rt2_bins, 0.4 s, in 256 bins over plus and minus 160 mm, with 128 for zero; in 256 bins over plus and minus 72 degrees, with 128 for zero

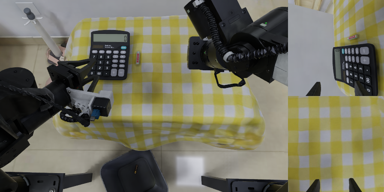R 324 -138 108, 49 -1 -87, -1 -100 1, 39. L 275 128 109, 75 -54 -38, -45 1 -89, 45. Camera 64 -8 544, 33 3 -94, 3 -100 -2

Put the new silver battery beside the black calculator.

1 128 128 128 128 128 128 145 128 128 128 128 128 128 129
